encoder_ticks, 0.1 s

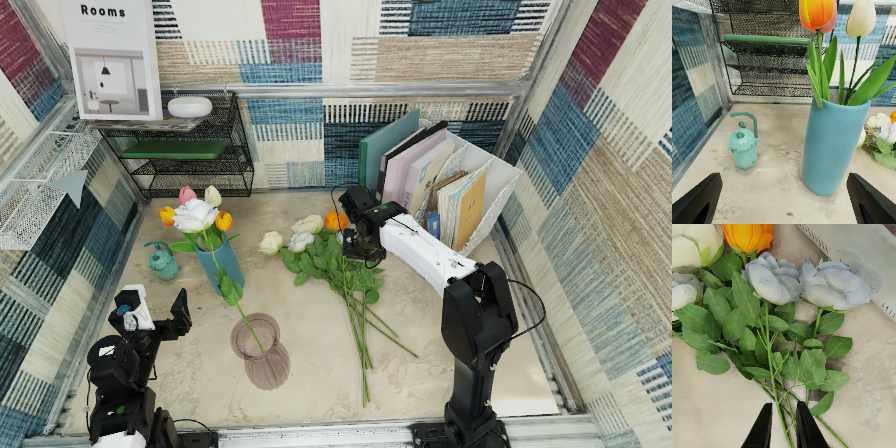R joints 27 108 92 -53 6 32, 401 -115 139, 35 8 -93, -8 -99 -12, 20. L joints 11 20 7 8 11 1, 265 324 197, 100 1 -10, 1 -100 0, 92. Camera -109 -34 886, 63 -3 -78, -4 -100 0
2355,3273,3100,1447,2112,2414,20,2174,2270,2128,2140,2170,2056,92

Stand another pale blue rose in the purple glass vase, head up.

2341,3323,3153,1379,2131,2434,20,2174,2270,2128,2140,2170,2056,92
